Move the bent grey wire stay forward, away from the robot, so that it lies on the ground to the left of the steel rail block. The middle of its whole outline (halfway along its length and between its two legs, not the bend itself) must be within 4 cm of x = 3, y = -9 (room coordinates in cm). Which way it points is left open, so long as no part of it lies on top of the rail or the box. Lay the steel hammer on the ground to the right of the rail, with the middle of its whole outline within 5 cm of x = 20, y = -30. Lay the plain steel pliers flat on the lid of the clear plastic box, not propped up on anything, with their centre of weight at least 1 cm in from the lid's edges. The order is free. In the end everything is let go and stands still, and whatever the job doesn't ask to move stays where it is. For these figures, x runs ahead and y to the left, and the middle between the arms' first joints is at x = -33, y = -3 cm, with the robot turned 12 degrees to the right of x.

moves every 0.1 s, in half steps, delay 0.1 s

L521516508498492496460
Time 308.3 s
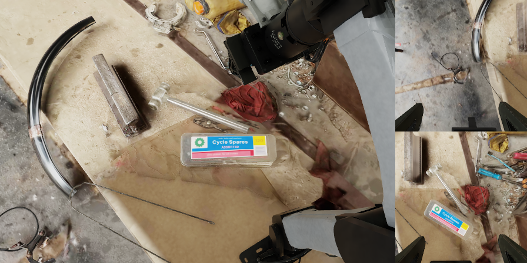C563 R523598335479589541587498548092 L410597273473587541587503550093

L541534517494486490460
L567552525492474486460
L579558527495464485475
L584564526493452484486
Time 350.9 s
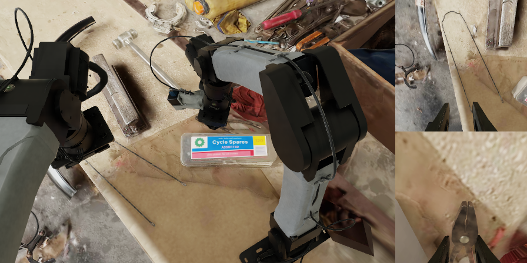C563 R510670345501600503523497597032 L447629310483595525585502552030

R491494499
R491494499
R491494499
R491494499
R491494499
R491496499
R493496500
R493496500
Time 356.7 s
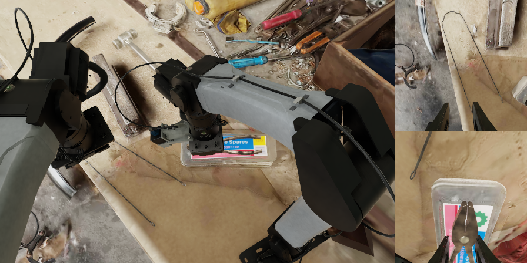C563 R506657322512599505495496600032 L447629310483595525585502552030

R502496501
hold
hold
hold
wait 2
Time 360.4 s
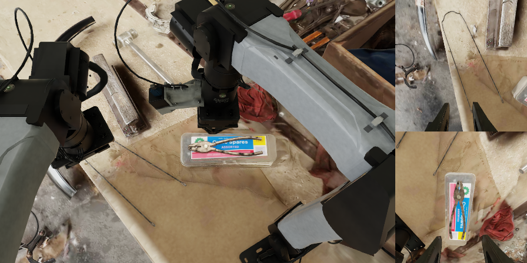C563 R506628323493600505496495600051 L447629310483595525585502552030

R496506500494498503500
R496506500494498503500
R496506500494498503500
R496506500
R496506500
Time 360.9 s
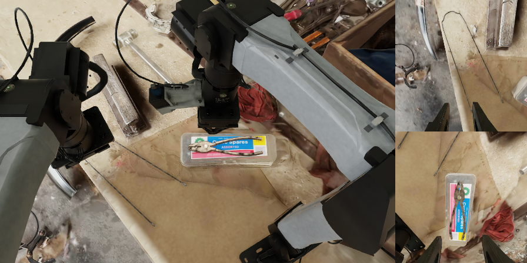C563 R506628323492600504496496600051 L447629310483595525585502552030

R496506500
R497506501
R497506501
R497506501
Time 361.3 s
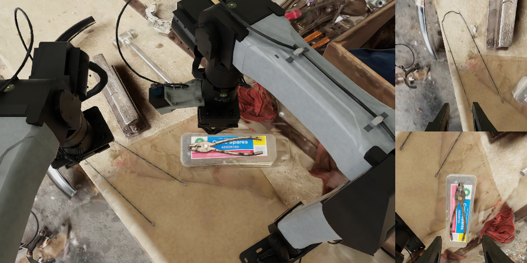C563 R506628322491600503495496600051 L447629310483595525585502552030

R497506501
R499506502
R499506502
R500504500
hold
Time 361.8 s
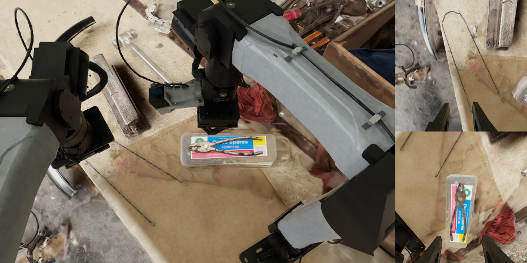C563 R505628322491600502495497600051 L447629310483595525585502552030

hold
hold
hold
hold
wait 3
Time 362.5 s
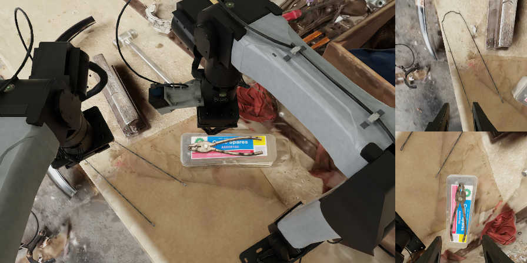C563 R505628322492600502495498600051 L447629310483595525585502552030

done
